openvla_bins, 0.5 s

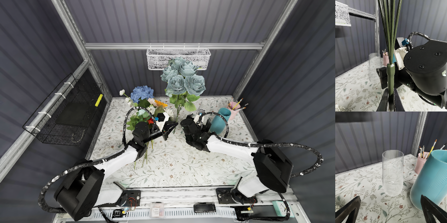R 197 40 739, 42 -54 73, 90 33 -27, 94. L 42 64 635, 90 -37 25, 44 65 -62, 7. Camera 790, 0 -63 -78

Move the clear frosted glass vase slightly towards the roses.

128 128 128 129 128 127 255 130 125 125 133 134 128 0
